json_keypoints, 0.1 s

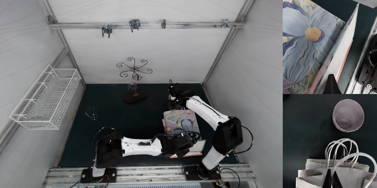R 386 -178 169, 46 -7 -89, 12 -98 14, 3. L 125 -190 128, 32 -59 -75, -88 -48 0, 0. Camera -124 65 890, 65 -2 -76, -2 -100 1
{"right": {"points": [331.0, -169.5, 275.6, 384.4, -167.0, 167.5, 387.1, -189.4, 170.7]}, "left": {"points": [87.0, -119.1, 217.4, 116.1, -194.3, 127.9, 133.7, -184.8, 127.9]}}

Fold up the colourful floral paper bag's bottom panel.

{"right": {"points": [333.7, -170.7, 254.9, 385.0, -169.5, 146.0, 387.3, -189.1, 148.7]}, "left": {"points": [122.1, -123.1, 204.5, 143.0, -184.1, 102.8, 161.0, -174.6, 102.8]}}
